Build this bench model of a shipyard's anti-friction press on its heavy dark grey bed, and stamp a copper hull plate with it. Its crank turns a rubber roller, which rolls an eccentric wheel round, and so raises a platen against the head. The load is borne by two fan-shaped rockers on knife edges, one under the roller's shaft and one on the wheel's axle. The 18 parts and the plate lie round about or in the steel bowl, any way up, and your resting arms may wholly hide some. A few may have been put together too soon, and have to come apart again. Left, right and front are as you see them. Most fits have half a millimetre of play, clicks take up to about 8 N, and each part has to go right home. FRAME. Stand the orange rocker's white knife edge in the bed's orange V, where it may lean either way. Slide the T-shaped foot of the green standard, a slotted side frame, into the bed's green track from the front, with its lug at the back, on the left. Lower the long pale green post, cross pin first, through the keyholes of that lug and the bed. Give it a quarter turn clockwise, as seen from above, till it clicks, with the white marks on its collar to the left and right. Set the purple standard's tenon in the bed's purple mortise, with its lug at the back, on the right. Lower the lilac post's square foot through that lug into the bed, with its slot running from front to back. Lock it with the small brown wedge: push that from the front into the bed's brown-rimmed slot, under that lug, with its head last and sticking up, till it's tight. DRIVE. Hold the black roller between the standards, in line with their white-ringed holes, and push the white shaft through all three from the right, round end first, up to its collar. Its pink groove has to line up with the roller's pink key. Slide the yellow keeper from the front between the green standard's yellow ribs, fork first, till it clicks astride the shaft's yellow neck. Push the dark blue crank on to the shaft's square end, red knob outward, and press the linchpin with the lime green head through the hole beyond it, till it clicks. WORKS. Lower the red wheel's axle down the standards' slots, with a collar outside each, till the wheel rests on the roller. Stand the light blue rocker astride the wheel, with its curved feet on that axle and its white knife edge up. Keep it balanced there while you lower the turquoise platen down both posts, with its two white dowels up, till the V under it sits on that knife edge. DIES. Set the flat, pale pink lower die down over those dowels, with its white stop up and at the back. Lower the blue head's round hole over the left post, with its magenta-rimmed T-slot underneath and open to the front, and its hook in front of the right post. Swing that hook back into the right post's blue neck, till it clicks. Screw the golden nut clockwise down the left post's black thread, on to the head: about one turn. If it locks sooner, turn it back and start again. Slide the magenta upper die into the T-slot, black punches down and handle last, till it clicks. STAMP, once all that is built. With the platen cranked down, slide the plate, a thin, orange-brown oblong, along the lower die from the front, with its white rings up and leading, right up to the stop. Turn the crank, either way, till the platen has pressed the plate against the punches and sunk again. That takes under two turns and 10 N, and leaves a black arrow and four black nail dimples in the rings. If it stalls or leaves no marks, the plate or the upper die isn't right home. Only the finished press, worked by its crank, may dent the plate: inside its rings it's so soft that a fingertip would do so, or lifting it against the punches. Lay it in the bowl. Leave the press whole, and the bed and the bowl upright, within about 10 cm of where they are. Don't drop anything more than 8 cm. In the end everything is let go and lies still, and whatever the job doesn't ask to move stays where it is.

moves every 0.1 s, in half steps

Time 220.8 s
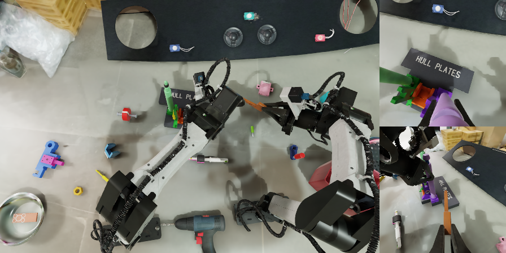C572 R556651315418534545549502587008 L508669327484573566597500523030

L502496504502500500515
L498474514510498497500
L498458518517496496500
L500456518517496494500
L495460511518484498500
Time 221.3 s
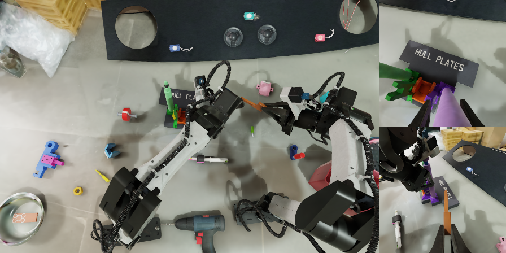C572 R556651315418534545549502587008 L508673326484576563598503522037

L487462508520470500500
L485464508522462503500
L489468509522460503500
L493476507520462504500
L491482507518462504500
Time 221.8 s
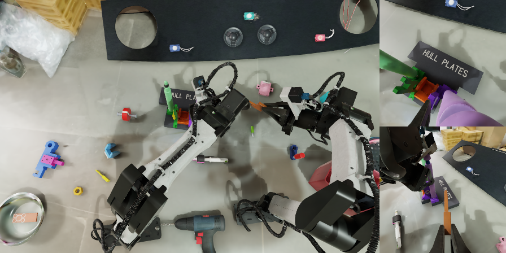C572 R556651315418534545549502587008 L507671326472572564593503538037

L489482507518464504500
L489482505518468504500
L490482503517470506500
L490482503515472506500
L491484505515474506500
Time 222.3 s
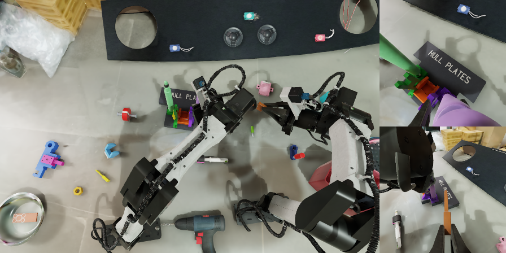C572 R556651315418534545549502587008 L507671327461569562586502551037

L492484503515474506500
L497484506513480506500
L503486508514484504500
L501486506512490503500
L500486504510492503500
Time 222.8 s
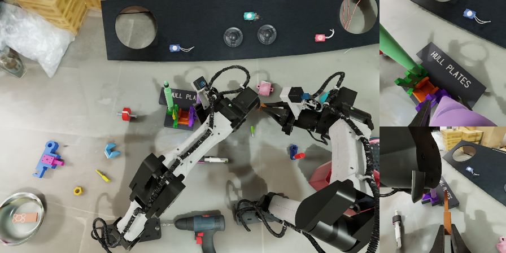C572 R556651315418534545549502587008 L507671328456567560581501558037

L498486504510494503500
L500486504510494503500
L499486506510496503500
L499486506509496505500
L499486506508496503500
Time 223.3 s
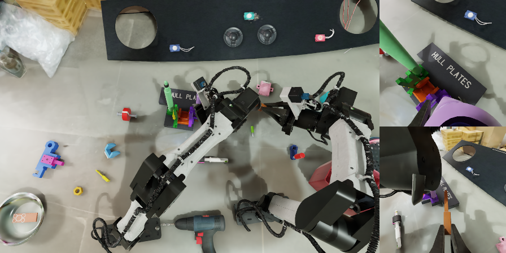C572 R556651315418534545549502587008 L507671328455566561581500559037

L499488506508496503500
L498490504
L498494502
hold
hold
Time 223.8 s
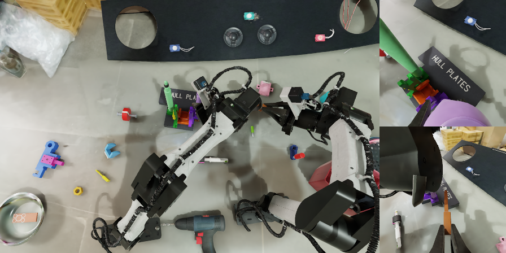C572 R556651315418534545549502587008 L507670328453563562579500561037

hold
hold
hold
L500500500498502500463
L500500500498502500463
L500500500498502500480
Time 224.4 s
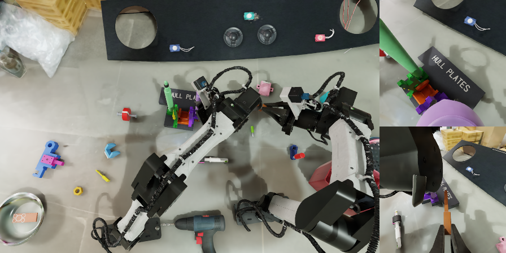C572 R556651315418534545549502587008 L507670328453563562580500561022

L500500500498502500480
L500500500498502500479
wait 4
L498494500502500500490
L496488502504498502490
L496482500
L494476499
L494472499502498502490
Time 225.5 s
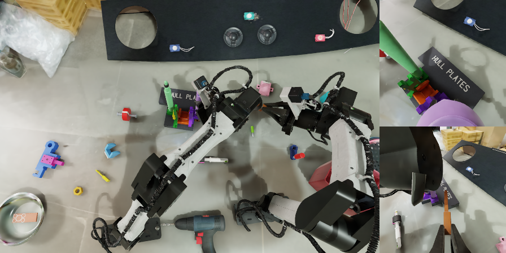C572 R556651315418534545549502587008 L507669328453563562580500560022

L494470499
L494470499
L494474499
L496476498500500502490
L496478498
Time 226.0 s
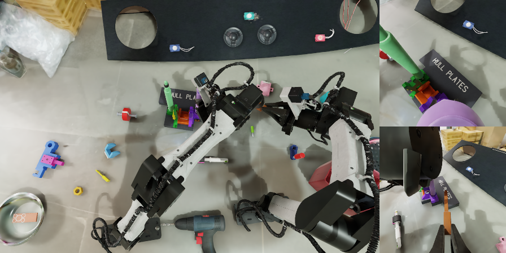C572 R556651315418534545549502587008 L507665328453563562580500560022

L496480498
L497482496498498502490
L495480495
L495482495
L495482495
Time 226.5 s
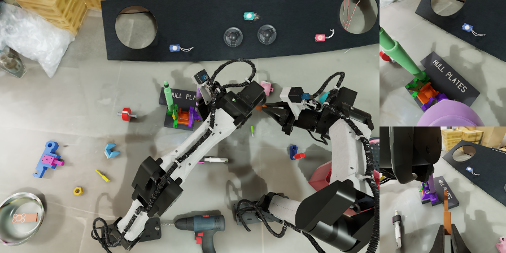C572 R556651315418534545549502587008 L507661328453563562580500560022

L495478495
L496476498
L500476500500498500490
L500486500
L498496498
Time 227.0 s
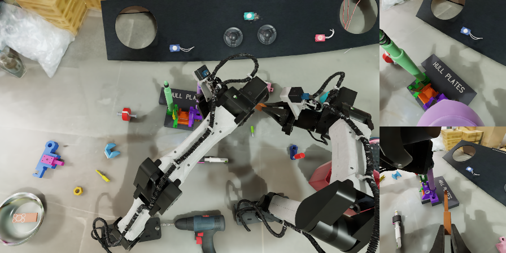C572 R556651315418534545549502587008 L507656328454563562580500560022

L496502498
L498504500
hold
hold
hold
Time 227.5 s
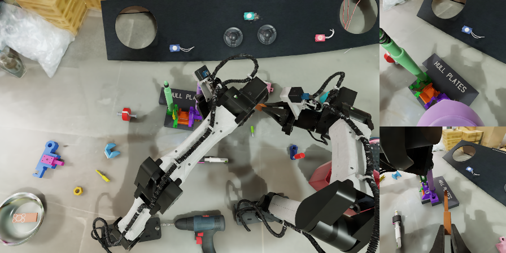C572 R556651315418534545549502587008 L507657328453563561580502560022

hold
hold
hold
hold
hold
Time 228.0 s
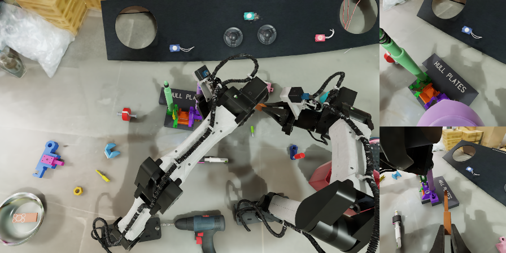C572 R556651315418534545549502587008 L507657328453563561580501560022

L507494511504508497490
L515492522507518493490
L519490523509530495490
L522474519511540491490
L520454515511546489490
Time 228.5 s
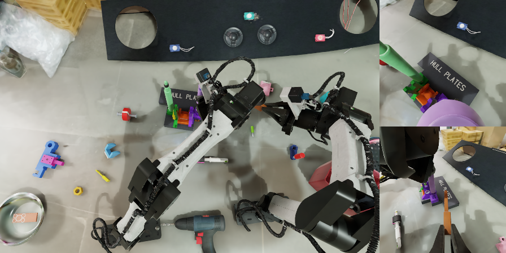C572 R556651315418534545549502587008 L508661329458563565585502553022

L524452515509554491490
L530450516511566495490
L535448514510574497490
L537448511510584499490
L541448507512590501490
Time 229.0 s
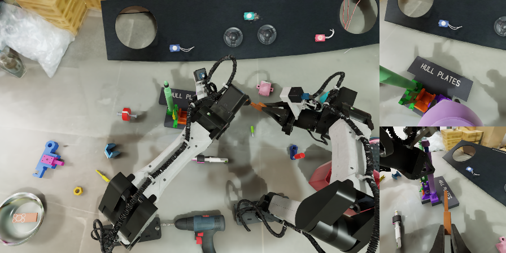C572 R556651315418534545549502587008 L507661330480565573596499527022

L540450501512596501490
L541452495512600503490
L541454491512602503490
L540456485514604504490
L537458480516604504490
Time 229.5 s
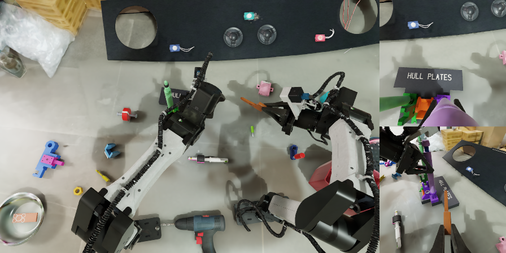C572 R556651315418534545549502587008 L508661330513567573599496485022

L535460476518606504490
L536462472518606504490
L534464470520606502490
L530464469520602500490
L528466469520598500490
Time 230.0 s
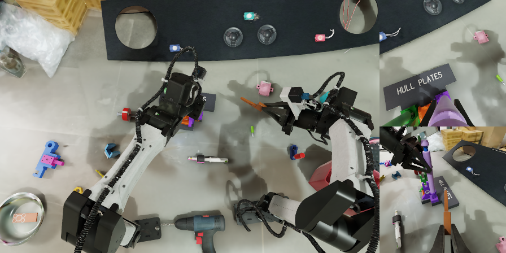C572 R556651315418534545549502587008 L507661329544568559583494445022

L525464475520584498490
L524462487520572498490
L523462493523554497490
L523462497525542495490
L525466495525534495490
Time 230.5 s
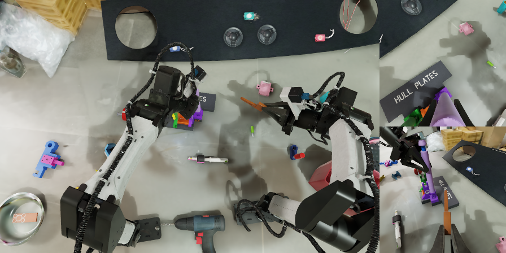C572 R556651315418534545549502587008 L506661328554569548570494429022

L525470495523532495490
L525470497523528495490
L525468497523528495490
L525470497521526494490
L525468497521526494490
L523470497521526494490
L523470497521526494490
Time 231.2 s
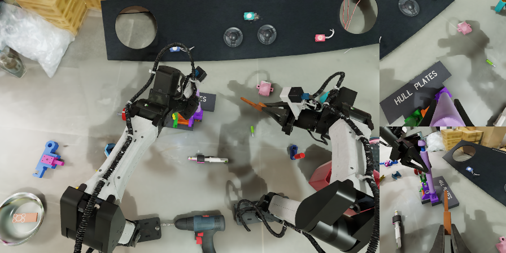C572 R556651315418534545549502587008 L507661328556569547568495427022

L522470499521524492490
L522470499519520492490
L520472500517516492490
L516472504513510494490
L511472505511506493490
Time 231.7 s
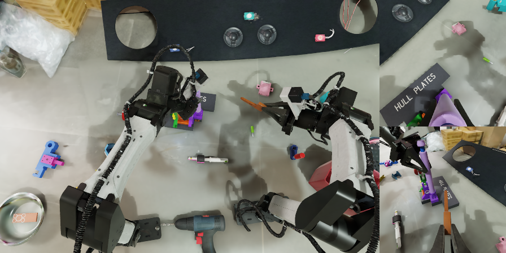C572 R556651315418534545549502587008 L507661327560567545561498421022

L509474507509502493490
L509474507509500493490
L507474507507500493490
L507476507507500495490
L507476507507498495490
L505476507507498495490
L505478507507498495490
L505478507507498495490
L505478507507498495490
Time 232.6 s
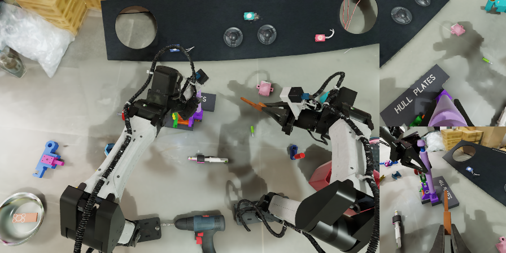C572 R556651315418534545549502587008 L508661327561566545560498420022

L505480507505498495490
L505480507504498497490
L503482504504498497490
L503484504
L503486504
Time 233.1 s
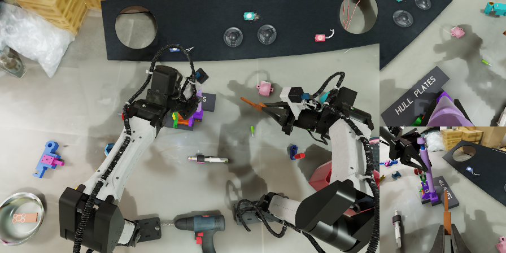C572 R556651315418534545549502587008 L508659327562564546560499420022

L502492504
L502500504
L483542494485494510490
L469582488470490516490
L468596484465490520490
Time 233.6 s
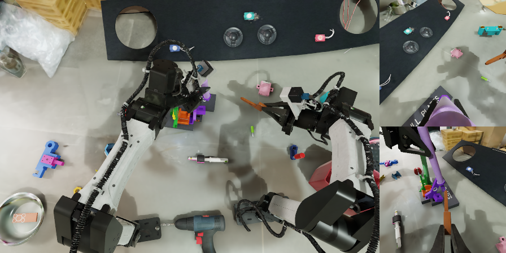C572 R556651315418534545549502587008 L513646330569550552557507418022

L472594482466490518490
L474592481466492518490
L478586479468494516490
L481570477472496513490
L485548478479496509490
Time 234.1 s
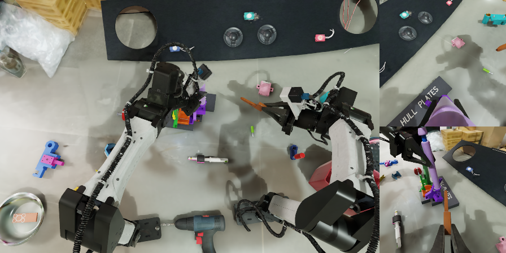C572 R556651315418534545549502587008 L511655330564559549559503420022

L488526482485498506490
L494514487490500503490
L497508490494500501490
L497508490494500501490
L497508490494500501490
L497508490494500501490
L497508492494500501490
L497506492
L497504494
L497504494
L497504494
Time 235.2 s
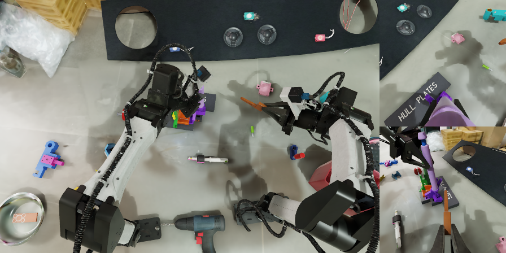C572 R556651315418534545549502587008 L510656329563561548560502420022

L499504494
L499504494
L498504496
L498504496
L500504498
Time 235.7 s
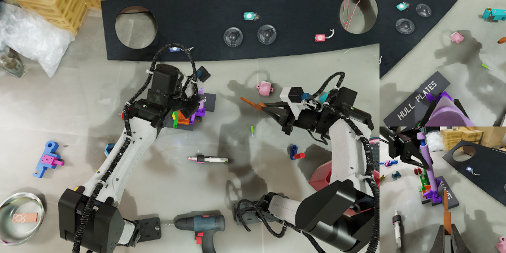C572 R556651315418534545549502587008 L510656328563561548560501420022

hold
hold
L498506496496496503490
L495510495491492507490
L495510495489490509490
L494508497489488509490
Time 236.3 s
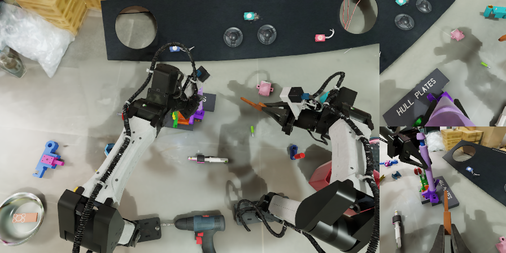C572 R556651315418534545549502587008 L509657327561565546562498421022

L500504504493490507490
L507496511499492506490
L508492513503494504490
L508494515506496503490
L506496517506496501490
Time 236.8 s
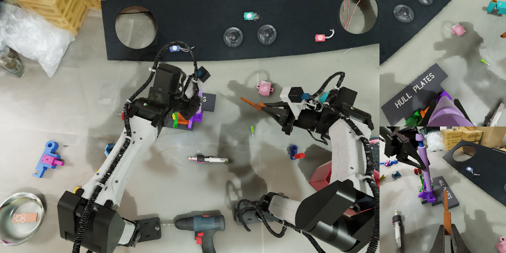C572 R556651315418534545549502587008 L508657326558568545564497423022

L506496517506498501490
L506496517506498501490
L506496517506498501490
L506496517506498501490
L506494515506498501490
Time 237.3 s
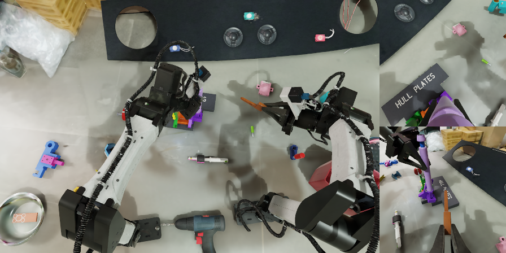C572 R556651315418534545549502587008 L509658327557569545564497423022

L505494511
L503494508
L501492506
L501494506
L501492506
L501492506
L501494506
L501492506
L501494506
L501494506
L501494506
L501492506
L502494504
L502492504
L502494504
L502494504
L502494504
L502494504
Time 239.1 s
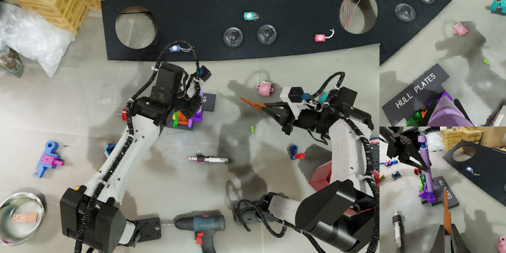C572 R556651315418534545549502587008 L509658327556569546565498424022

L502494502
L502494502
L502496500
L504496498
L504496498
L508494499502504496490
L510494499502506496490
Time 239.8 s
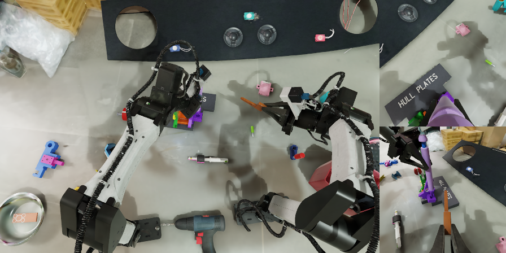C572 R556651315418534545549502587008 L508658328555569547566499425022

L510494499502506496490
L510496499502506496490
L510496497502506496490
L510494497502506496490
L510496497502506496490
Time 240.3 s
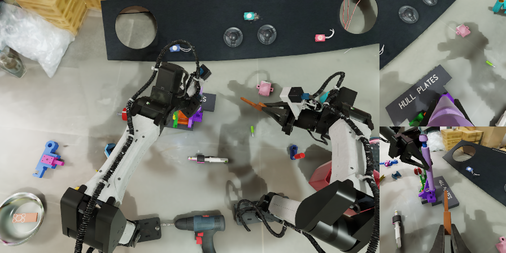C572 R556651315418534545549502587008 L509658328555568548566500425022

L509496495500506496490
L509498495500506498490
L507500495
L504500497
L504500497
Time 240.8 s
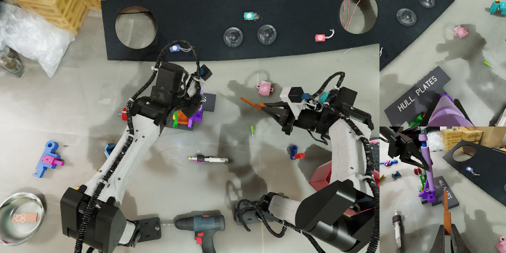C572 R556651315418534545549502587008 L509657328557567547564500423022

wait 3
L500502500
L500504500
L500506500
L500508500
L500510500
L498514500
L498516498
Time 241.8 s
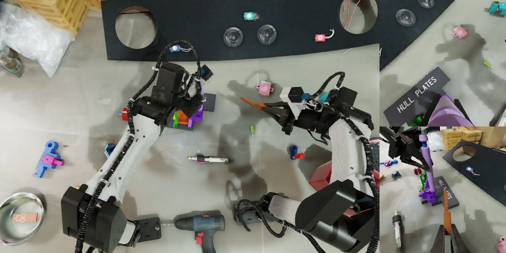C572 R556651315418534545549502587008 L510657328558567547563500423022

L497522496
L497526496
L495530493
L495528493496498502490
L495528493
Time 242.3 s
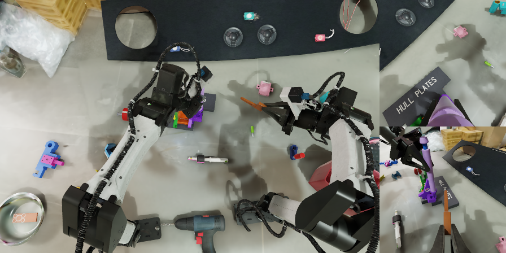C572 R556651315418534545549502587008 L510659328558567547563500423022

L495528493494498501490
L495530491494498503490
L495530491494498503490
L495530491494498503490
L493530491494498503490
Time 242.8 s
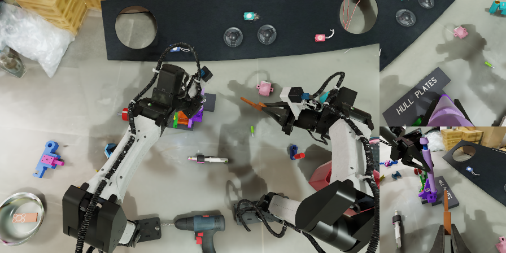C572 R556651315418534545549502587008 L510659329558566548563500423022

L493530491494498503490
L493530491492498503490
L493528489492498503490
L492526487490498503490
L492526487489498505490
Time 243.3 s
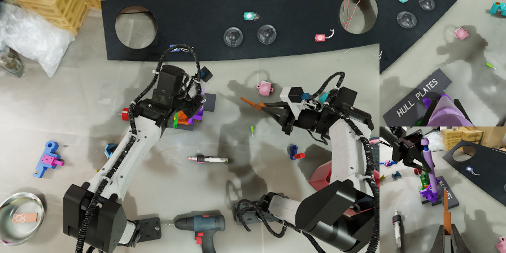C572 R556651315418534545549502587008 L510660329558565549563501423022

L492524485489498505490
L493514491492498503490
L498494502
L500490504
L500490504
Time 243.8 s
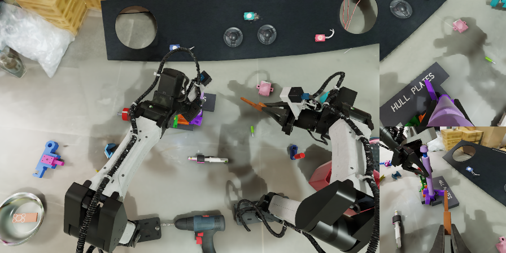C572 R556651315418534545549502587008 L510664327557569545563499423022

L500490504
L500490504
L500490504
L500490504
L499490506
L499490506
